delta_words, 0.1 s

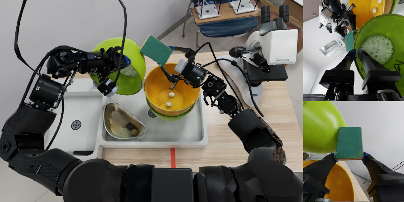R -8 553 437, -79 -12 60, 58 -49 65, 55. L -118 490 370, 68 61 41, -68 73 6, 6. Camera 864, -8 90 43, 100 9 0

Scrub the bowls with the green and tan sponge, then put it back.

R left 2 up 5 near 37 tipaway 1 cw 1 tipright 1 close 42 L right 0 close 6
